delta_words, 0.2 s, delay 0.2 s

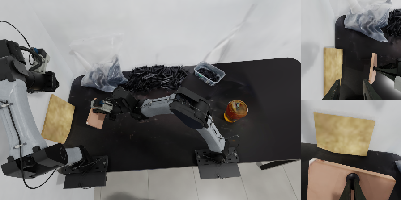R -263 728 377, -95 32 5, -2 -22 98, 7. L -382 525 386, -2 87 49, 100 0 4, 35. Camera 858, -1 86 51, 100 1 0

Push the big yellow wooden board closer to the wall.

R left 62 up 5 near 16 ccw 5 tipleft 6 close 7 L right 0 tipaway 0 open 1
